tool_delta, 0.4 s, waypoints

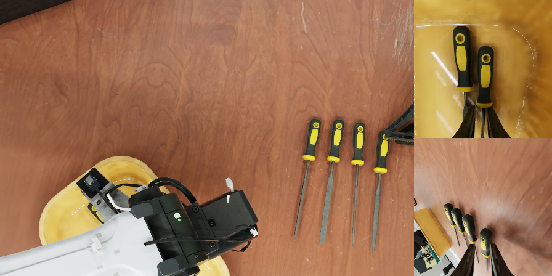R 259 724 219, -65 76 -3, 75 65 -12, 20. L -87 739 77, -23 96 16, 71 5 70, 14. Camera 756, 0 96 28, 100 0 0

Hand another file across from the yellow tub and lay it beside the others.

R484459480494494494522 L498499507501500500486
